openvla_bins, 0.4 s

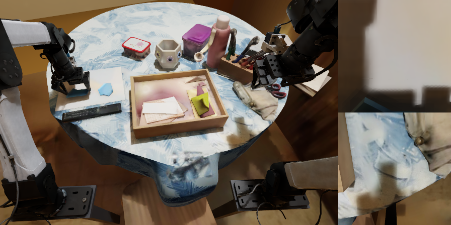R 290 -82 491, -3 40 91, 99 -8 7, 88. L -379 -92 704, -2 58 81, 97 -19 17, 89. Camera 547, 2 -58 -81

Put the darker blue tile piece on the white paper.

128 128 128 128 128 128 236 128 128 128 128 128 128 179
